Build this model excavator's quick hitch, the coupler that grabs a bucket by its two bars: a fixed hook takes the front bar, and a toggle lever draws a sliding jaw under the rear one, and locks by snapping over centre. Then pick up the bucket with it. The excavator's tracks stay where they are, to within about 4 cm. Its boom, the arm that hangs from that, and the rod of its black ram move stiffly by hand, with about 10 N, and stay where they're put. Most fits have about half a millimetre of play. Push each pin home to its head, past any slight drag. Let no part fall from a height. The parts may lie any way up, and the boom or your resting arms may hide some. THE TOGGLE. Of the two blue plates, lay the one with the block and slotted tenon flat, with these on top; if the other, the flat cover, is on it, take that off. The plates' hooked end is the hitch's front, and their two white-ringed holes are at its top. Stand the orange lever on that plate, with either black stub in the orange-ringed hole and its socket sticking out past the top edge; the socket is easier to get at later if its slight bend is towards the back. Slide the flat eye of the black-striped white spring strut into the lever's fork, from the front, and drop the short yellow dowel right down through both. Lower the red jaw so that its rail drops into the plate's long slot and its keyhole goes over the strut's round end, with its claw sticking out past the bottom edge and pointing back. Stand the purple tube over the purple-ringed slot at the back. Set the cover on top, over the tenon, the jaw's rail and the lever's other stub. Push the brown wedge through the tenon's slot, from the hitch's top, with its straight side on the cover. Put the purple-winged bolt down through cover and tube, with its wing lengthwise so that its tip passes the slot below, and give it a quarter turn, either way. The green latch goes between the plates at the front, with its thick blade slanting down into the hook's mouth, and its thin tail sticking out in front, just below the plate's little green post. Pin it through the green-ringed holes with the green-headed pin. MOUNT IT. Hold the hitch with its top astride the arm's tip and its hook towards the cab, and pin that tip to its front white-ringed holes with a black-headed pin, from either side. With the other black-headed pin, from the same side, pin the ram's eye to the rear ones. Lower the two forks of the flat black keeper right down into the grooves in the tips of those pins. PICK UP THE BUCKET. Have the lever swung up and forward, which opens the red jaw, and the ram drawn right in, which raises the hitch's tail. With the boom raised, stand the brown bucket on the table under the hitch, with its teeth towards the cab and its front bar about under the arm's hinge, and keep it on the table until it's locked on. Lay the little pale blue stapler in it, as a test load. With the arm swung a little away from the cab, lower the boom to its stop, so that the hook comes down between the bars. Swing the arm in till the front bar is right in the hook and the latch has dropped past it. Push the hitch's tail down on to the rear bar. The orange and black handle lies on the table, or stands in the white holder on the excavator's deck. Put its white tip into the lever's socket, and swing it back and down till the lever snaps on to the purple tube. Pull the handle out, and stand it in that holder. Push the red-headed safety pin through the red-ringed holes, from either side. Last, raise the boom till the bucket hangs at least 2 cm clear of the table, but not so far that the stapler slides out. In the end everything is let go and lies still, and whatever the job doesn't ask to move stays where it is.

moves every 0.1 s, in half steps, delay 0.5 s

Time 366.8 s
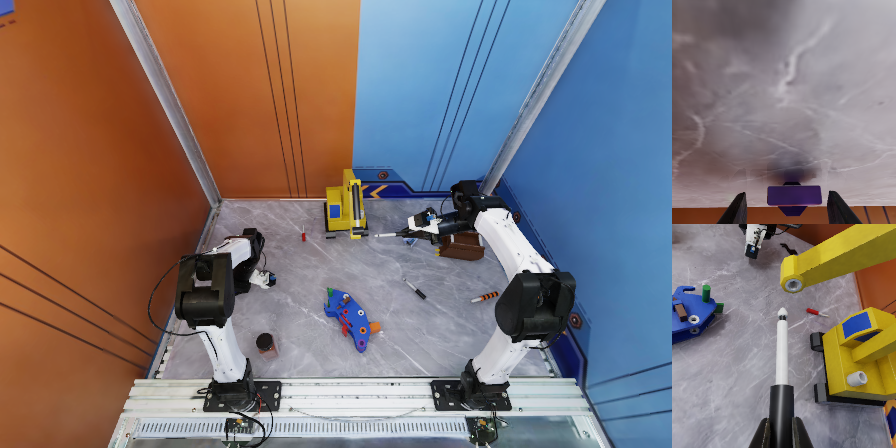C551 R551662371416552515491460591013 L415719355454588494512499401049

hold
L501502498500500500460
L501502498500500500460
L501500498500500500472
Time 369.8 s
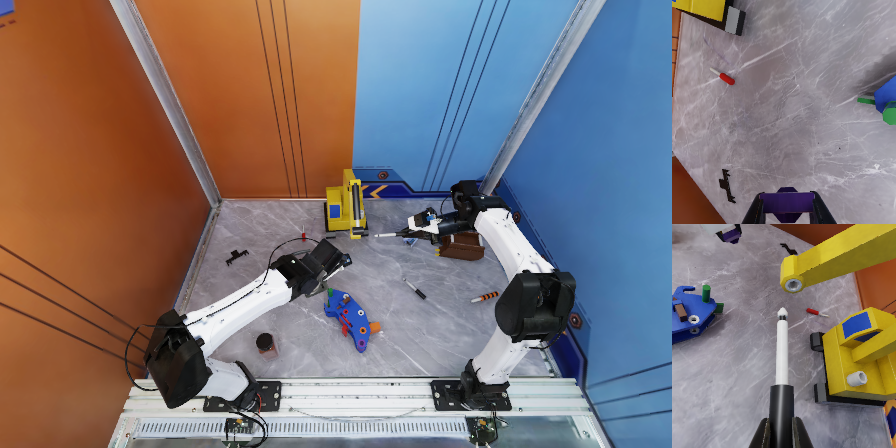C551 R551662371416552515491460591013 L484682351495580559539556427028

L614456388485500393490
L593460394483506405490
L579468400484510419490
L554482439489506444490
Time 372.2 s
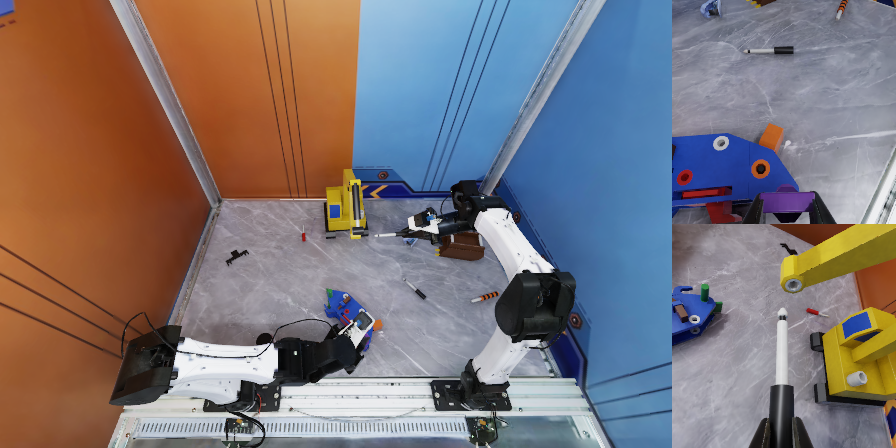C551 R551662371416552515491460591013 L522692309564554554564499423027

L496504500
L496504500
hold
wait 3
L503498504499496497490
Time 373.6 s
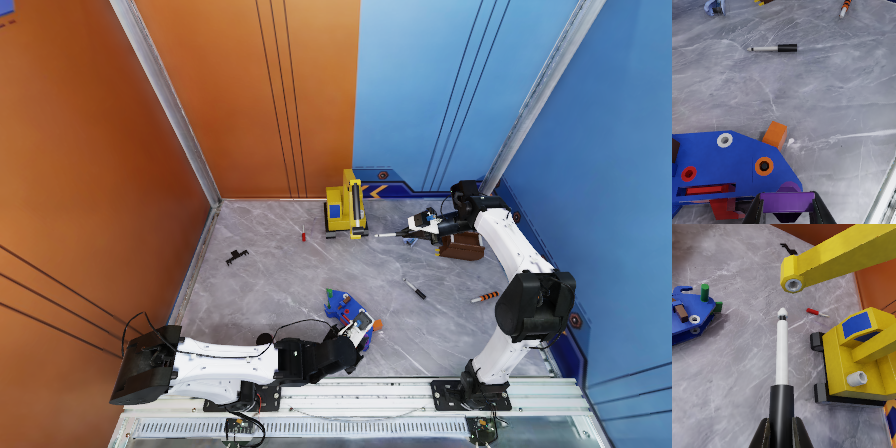C551 R551662371416552515491460591013 L522692309563555555566500425027

L505498503
L505498503
L505500503
L505500503
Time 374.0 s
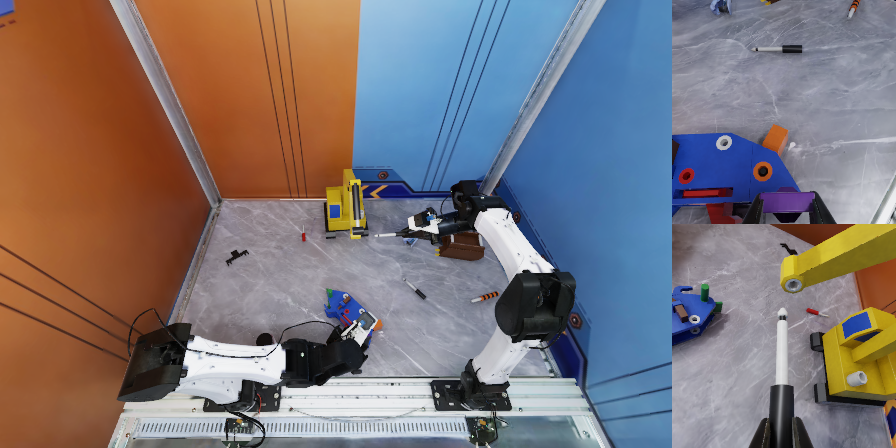C551 R551662371416552515491460591013 L524693310560555558569501427027

L505500503
L504498502
L504498502
hold
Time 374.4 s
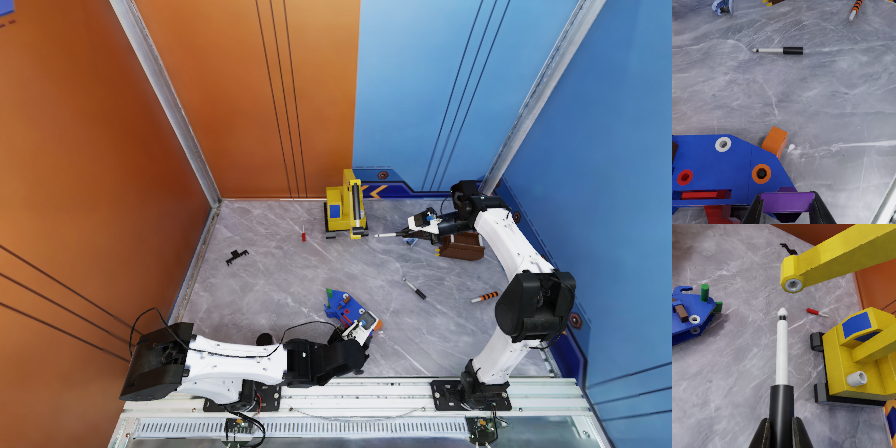C551 R551662371416552515491460591013 L524693310560555558569501428027

hold
hold
hold
hold
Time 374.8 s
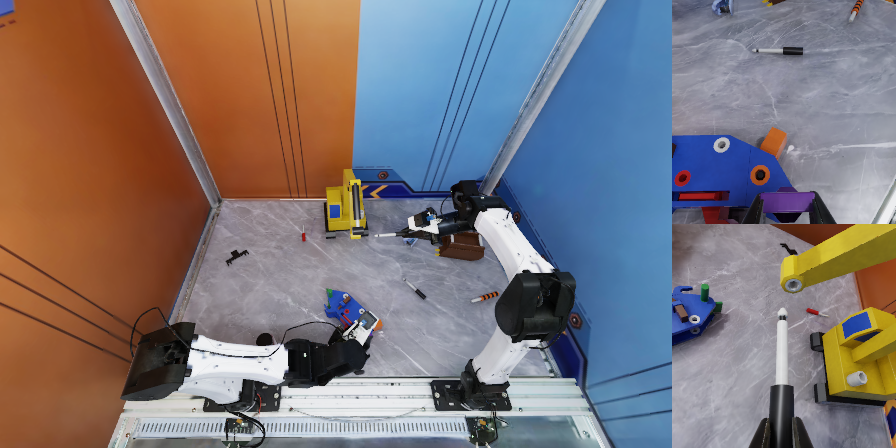C551 R551662371416552515491460591013 L524693310560555558570500428027

L497500501
L495500502501500503490
L495500502
L496500500
hold
hold
L496500500
L496500500
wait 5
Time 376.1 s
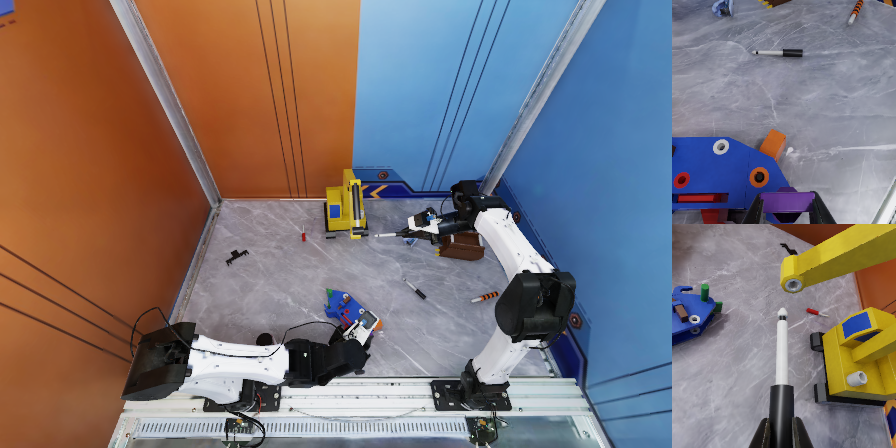C551 R551662371416552515491460591013 L525692310560554559570500428027

hold
L502502501
L502504501
L502508501499500502490
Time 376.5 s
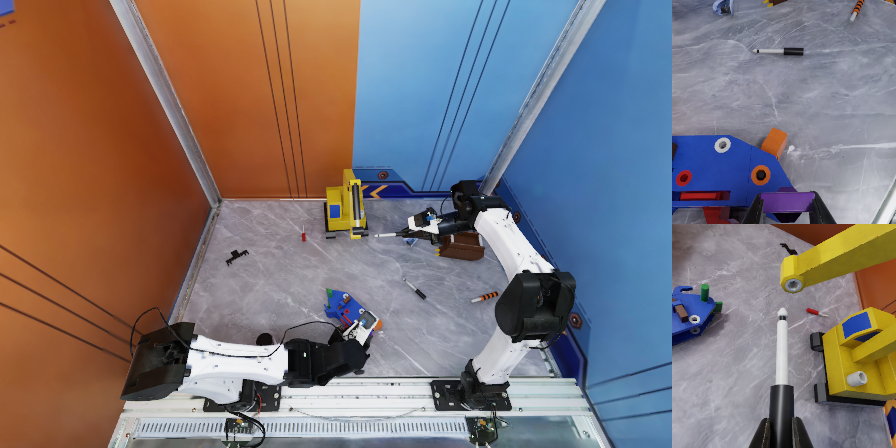C551 R551662371416552515491460591013 L524692310560555559570500428027

L502510501
L502512501500500504490
L502516501
L502518501
L502518501499500506490
L503516499
L503514499
L500512500
L500510500
L500510500
L500510500
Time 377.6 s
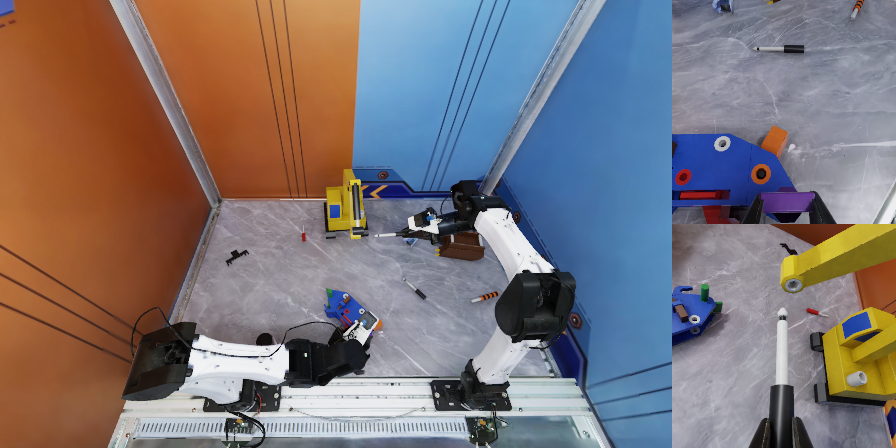C551 R551662371416552515491460591013 L524693310559556558570501428027

L500506500
hold
hold
hold
L502500501501500498490
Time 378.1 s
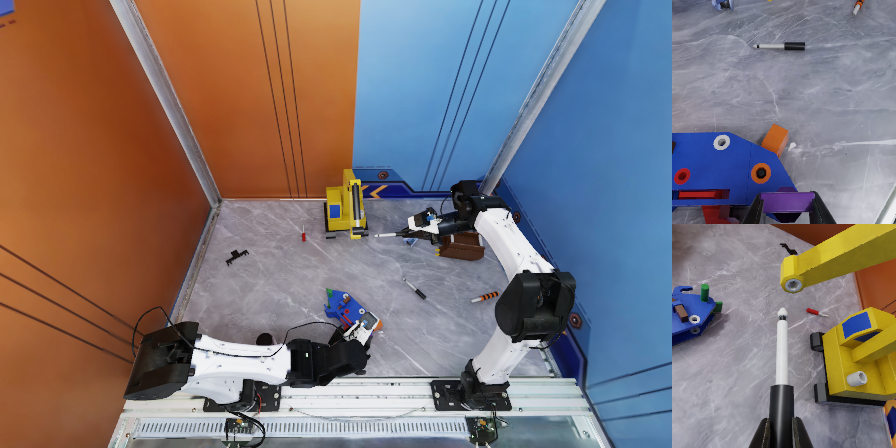C551 R551662371416552515491460591013 L524694310559556558570502429027

L504500500501500494490
L504502500501500494490
L504506500502500492490
L501512498501500494490
L496518498
L495518497
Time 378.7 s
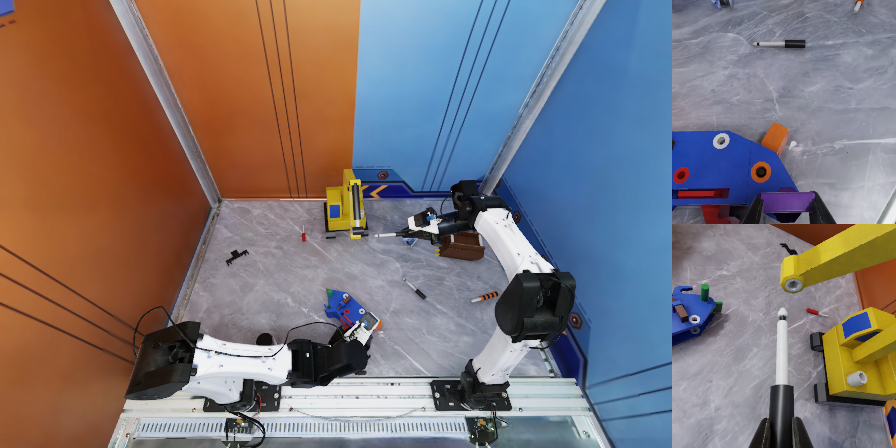C551 R551662371416552515491460591013 L524695310558557558570502429027

L495514497
L496514498
L496514498
L496514498
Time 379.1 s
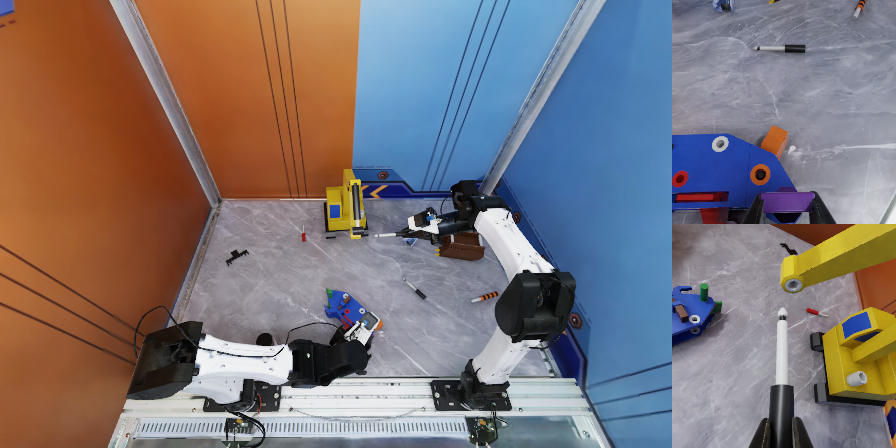C551 R551662371416552515491460591013 L525695311559555559570501429027

L495514497
L495512497
L496508498
L499504497
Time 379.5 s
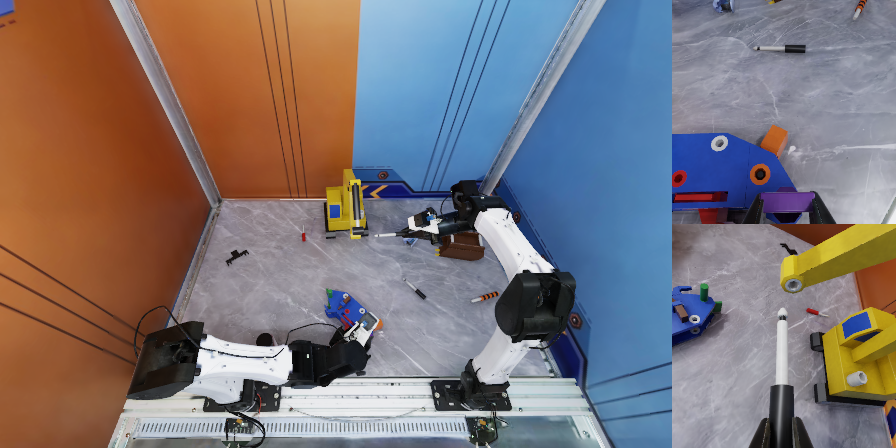C551 R551662371416552515491460591013 L525695311559554560571501429027

L499504497
L498504499
L498504499
L499504497
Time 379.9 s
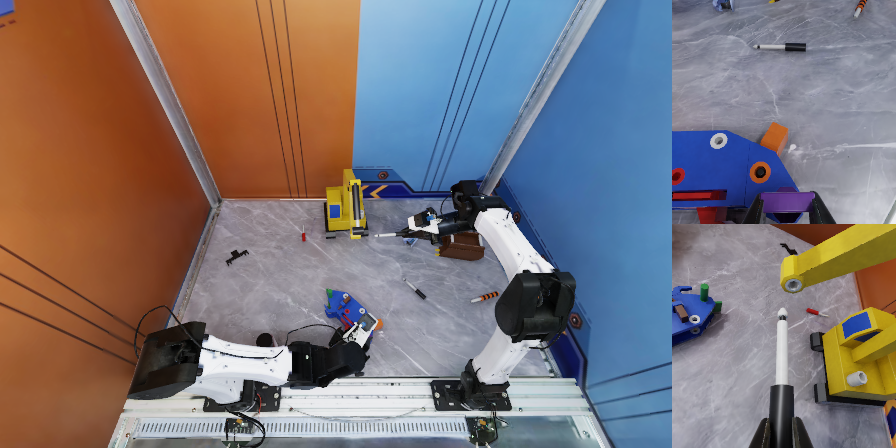C551 R551662371416552515491460591013 L525696311560554560571500429027

L499504497
hold
L498504499
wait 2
L499506497497500505507
L499510497497498507500
L496512498496498509500
L496510498496498509500
L495514497497500510500
L493520497497500510500
L495524497498500508500
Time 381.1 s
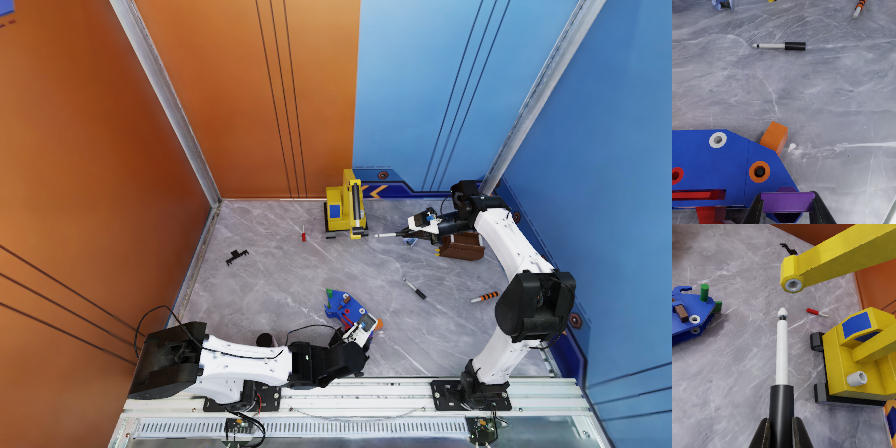C551 R551662371416552515491460591013 L525697310560554559570500429027

L495526497498500508500
L495524497499500506500
L494522499
L494522499
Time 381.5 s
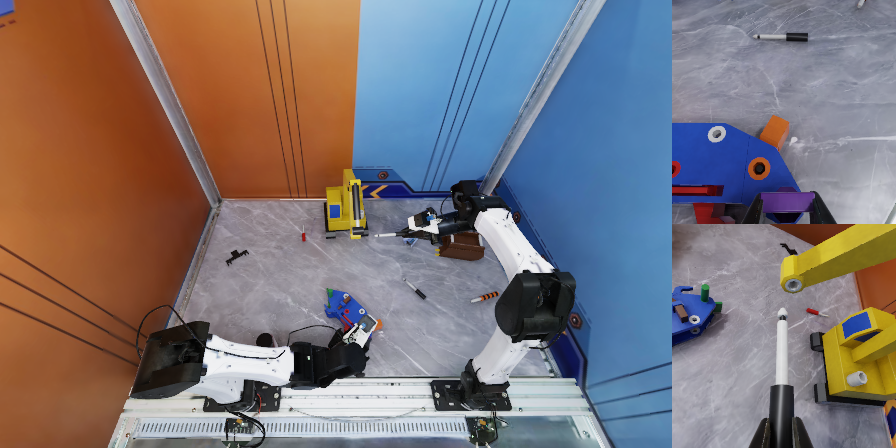C551 R551662371416552515491460591013 L524699310558556559571501429028

L494522499
L496522500
L496522500
L494524499
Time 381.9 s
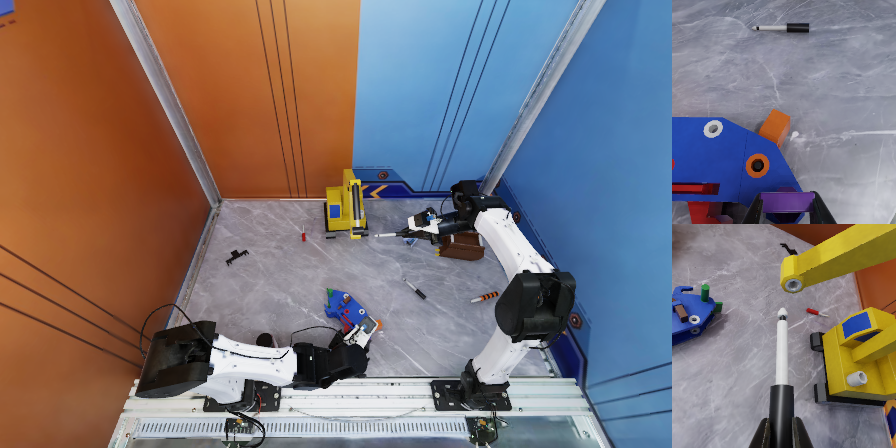C551 R551662371416552515491460591013 L524702310557558559571502429028

L494526499
L494524499
L494524499
L492524498
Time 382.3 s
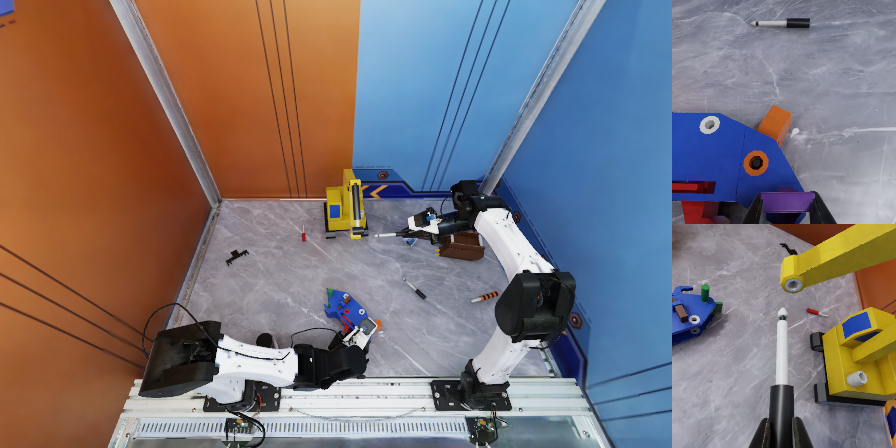C551 R551662371416552515491460591013 L524704310557558559571502429028

L492524498499502506500
L490524497498502508500
L491524496497502510500
L491524496497502510500
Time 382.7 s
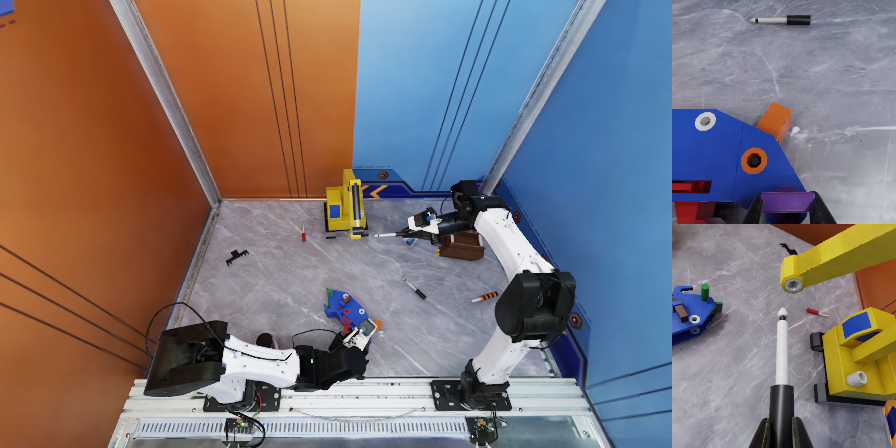C551 R551662371416552515491460591013 L524706310557557559571501430028

L491524496497502510500
L489524495497502510500
L489522495497502510500
L489522495497502512500
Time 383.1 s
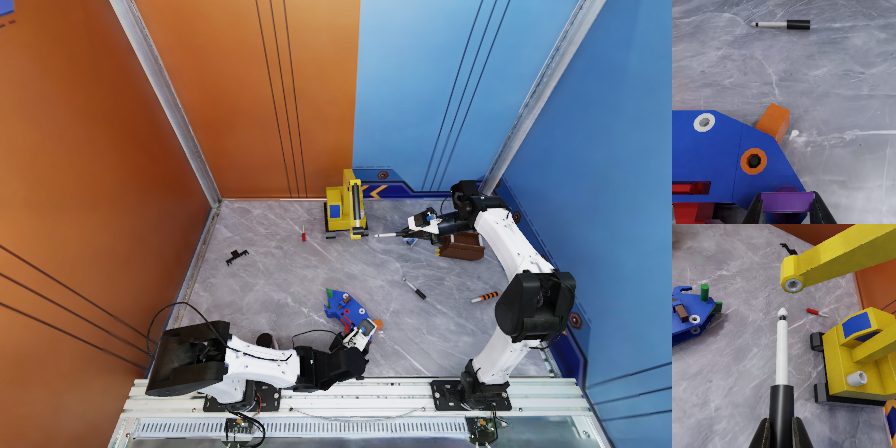C551 R551662371416552515491460591013 L524706310558555559571500430028

L488522497497502512500
L488522497497502510500
L488522497497502510500
L488522497497502510500
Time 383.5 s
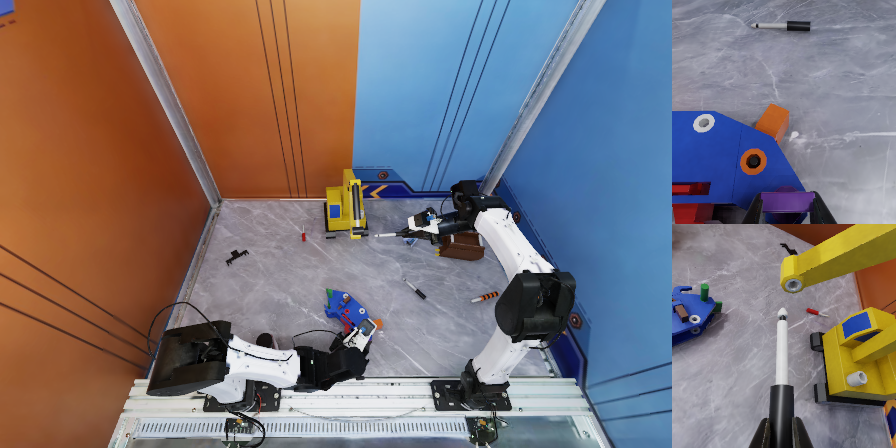C551 R551662371416552515491460591013 L525706311558555560571500430028

L487522496497502510500
L487522496497502512500
L503514484498522508490
L520504472500544504490
L521502466501568503490
L518498462502586501490
L510500460502594501490
L507502459504598502490
L500506458504598502490
L494508457503598504490
L489510457503596504490
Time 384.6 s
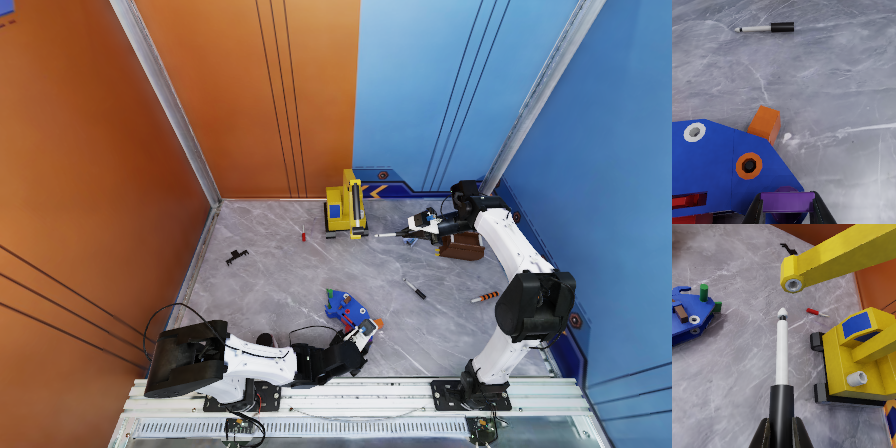C551 R551662371416552515491460591013 L525706310566555551561501421028

L485512457502594505490
L481514460499590506490
L479514461498586508490
L474514461497582507490
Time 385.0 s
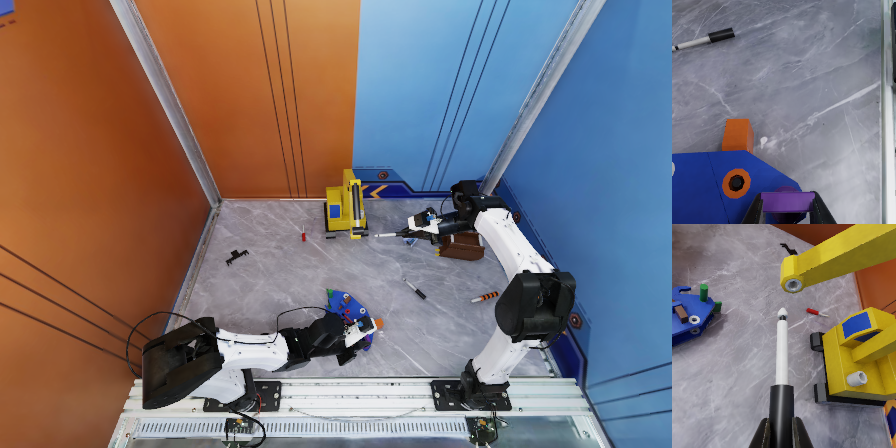C551 R551662371416552515491460591013 L525706310581554522526500403028

L471514464497578507490
L468510465497574507490
L468508465497570507490
L475506474498562508490
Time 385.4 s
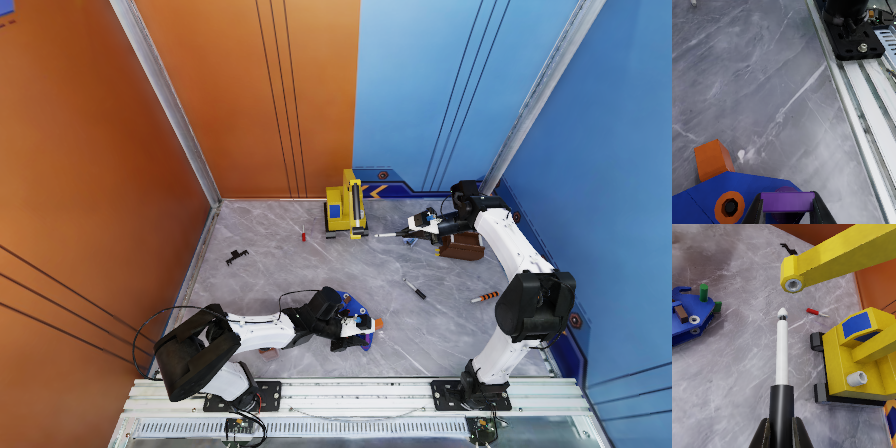C551 R551662371416552515491460591013 L525706310583554489486501401028

L479504483499554506490
L486504491500540504490
L492504498503528504490
L492504498504516502490
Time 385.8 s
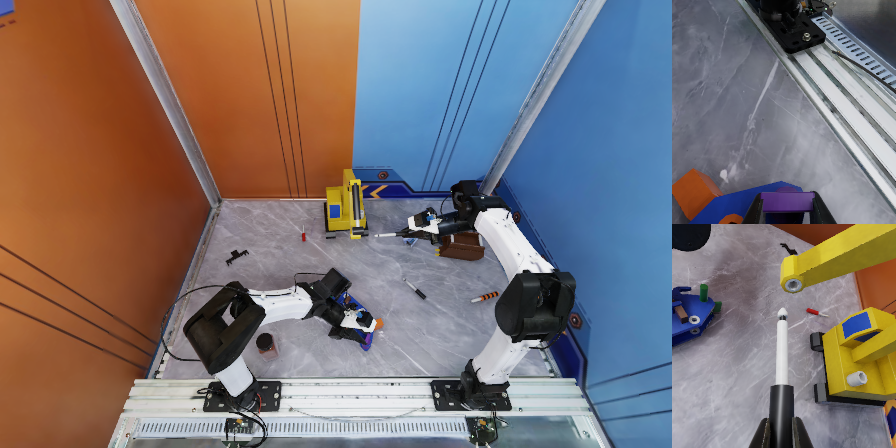C551 R551662371416552515491460591013 L525706310574554460452501412028

L494502499504510502490
L496502500504506502490
L496502500
L495504502
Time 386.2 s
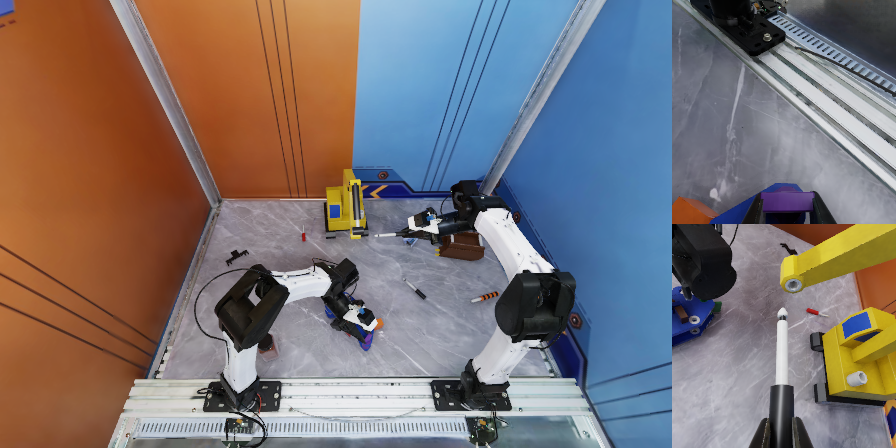C551 R551662371416552515491460591013 L525705310563554444434499425028

L495504502
L495502502
L496502500
L496502500
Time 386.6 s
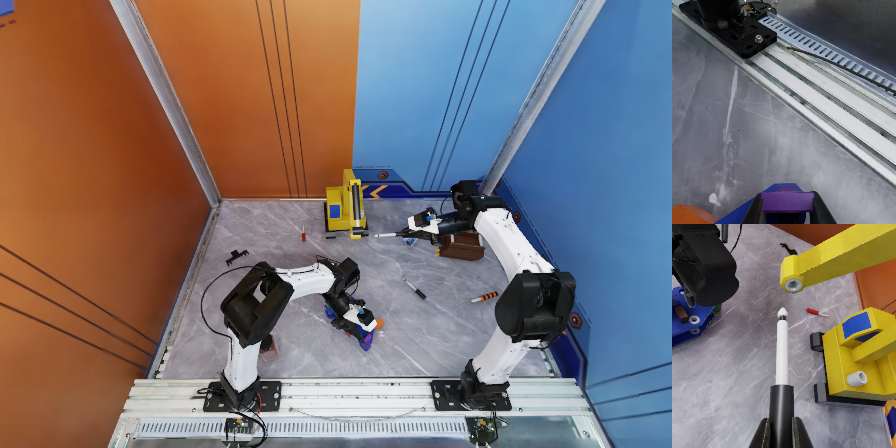C551 R551662371416552515491460591013 L525705310560554441430501429028

L497502501
hold
hold
hold
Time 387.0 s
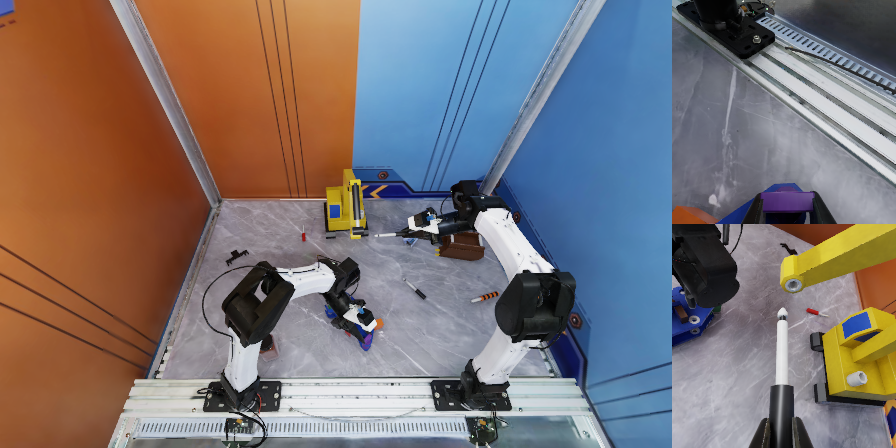C551 R551662371416552515491460591013 L525705310559554440429501430028

L499502502502500501527
L499502502502500501527
L502498501501500498518
L507488499499498493500
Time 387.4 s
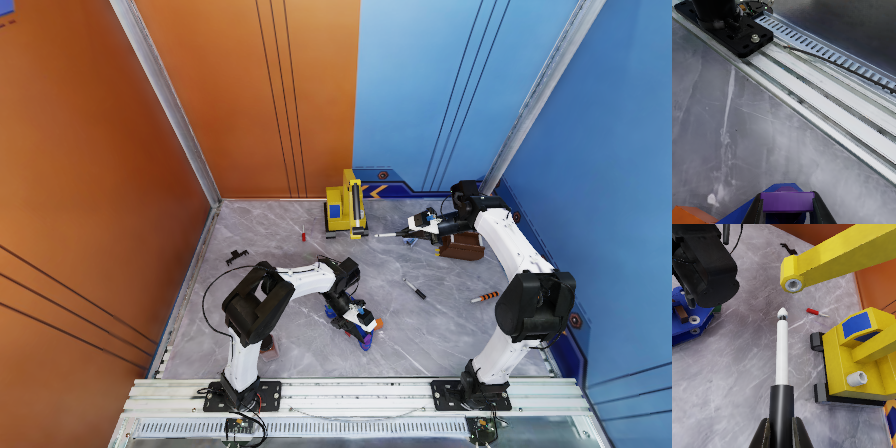C551 R551662371416552515491460591013 L524705309559554440428501430028

L510484498498498490500
L509484500498498490500
L494478495494502495500
L479472492492504498500
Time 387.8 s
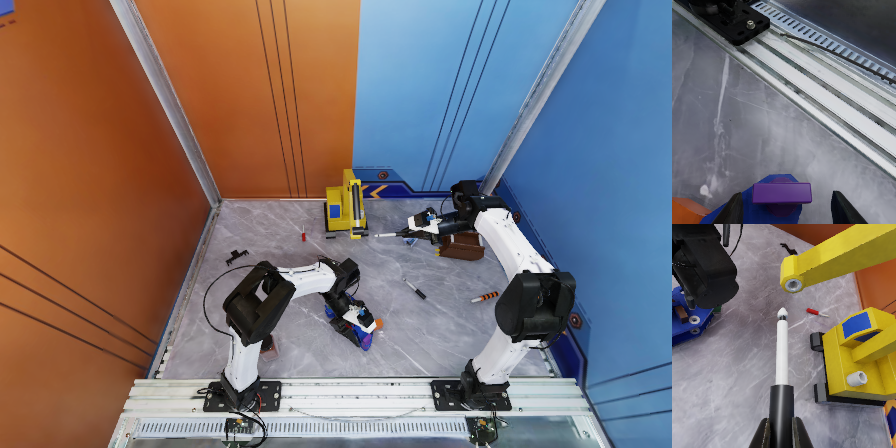C551 R551662371416552515491460591013 L523707310556557441428499430053

L461462503497504516507
L449452522506502529507
L457444515531510546518
L462442491549522559515
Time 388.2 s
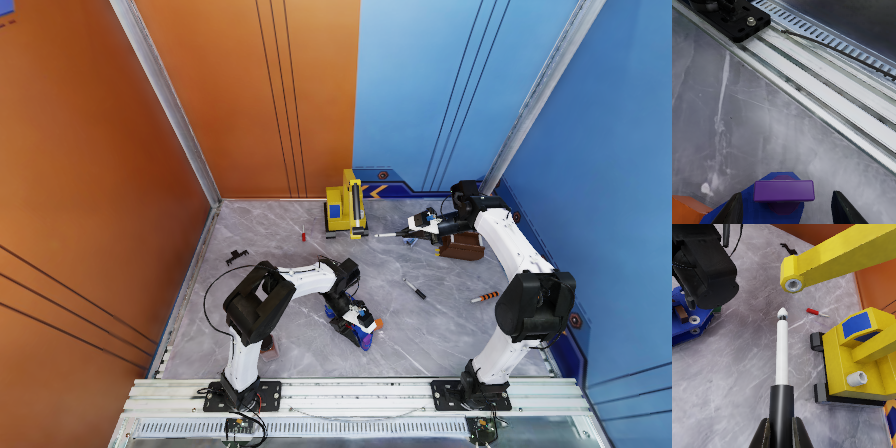C551 R551662371416552515491460591013 L523708310556558441428499430053

L467456504565520564519
L469476532575512565511
L459506589578494564506
L453524630580482560500
